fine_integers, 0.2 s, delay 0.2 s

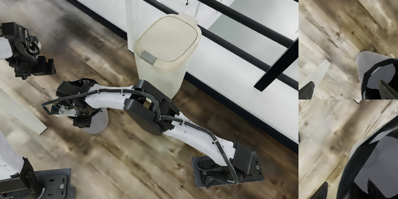R 269 209 250, 4 33 -94, 100 -7 2, 58. L 435 345 366, 29 -2 -96, 0 -100 3, 92. Camera -73 -14 1080, 44 -7 -89, -9 -100 3
26888,20855,24987,-21175,-19838,-3734,5787,43489,34473,36582,30819,79,4601,9180

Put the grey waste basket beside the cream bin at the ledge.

26869,20823,24897,-21181,-19842,-3713,1766,43489,34473,36581,30819,80,4605,9180
